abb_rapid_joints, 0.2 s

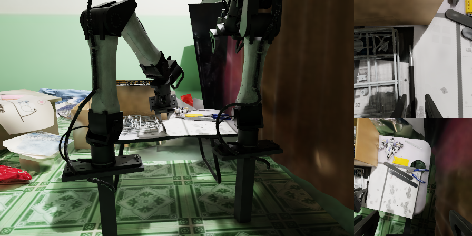R joints -14 78 98 -83 -7 -12, 281 -269 302, 49 1 -87, -1 -100 -1, 94. L joints -47 93 50 -17 -16 -35, 284 -18 46, 52 -15 -84, -16 -98 8, 24. Camera -696 211 315, 93 -27 -26, -28 -96 -1
T_ROB_R: MoveAbsJ [-13.7,77.7,98.5,-82.7,-7.1,-11.6], vmax, fine, tool0;
T_ROB_R: g_MoveTo 94.0;
T_ROB_L: MoveAbsJ [-47.3,93.3,49.7,-17.5,-16.3,-34.9], vmax, fine, tool0;
T_ROB_L: g_MoveTo 24.3;

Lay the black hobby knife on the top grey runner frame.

T_ROB_L: MoveAbsJ [-48.1,95.6,51.9,-18.6,-19.4,-36.4], vmax, fine, tool0;
